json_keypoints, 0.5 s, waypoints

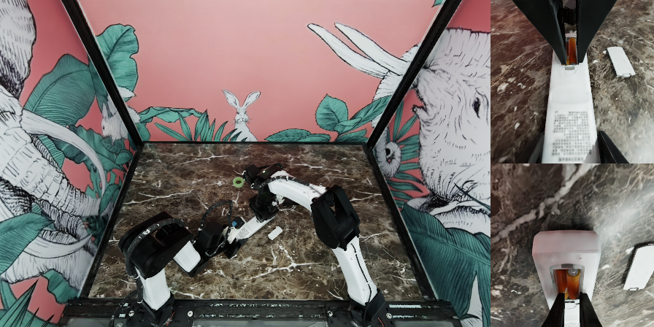R 318 -10 34, -9 9 -99, -78 -63 2, 13. L 258 66 15, 55 -64 -53, -77 -64 -2, 48. Camera -121 44 903, 63 1 -77, 1 -100 0
{"right": {"points": [329.8, -20.1, 153.0, 331.2, 0.5, 33.7, 305.8, -20.1, 34.3]}, "left": {"points": [192.0, 142.9, 78.9, 231.4, 43.8, 14.2, 284.0, 87.5, 15.4]}}

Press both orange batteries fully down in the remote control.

{"right": {"points": [335.6, -26.1, 150.8, 343.4, -15.4, 30.5, 318.6, -35.1, 31.3]}, "left": {"points": [191.4, 144.5, 74.6, 246.7, 60.5, 8.0, 265.2, 76.2, 8.1]}}
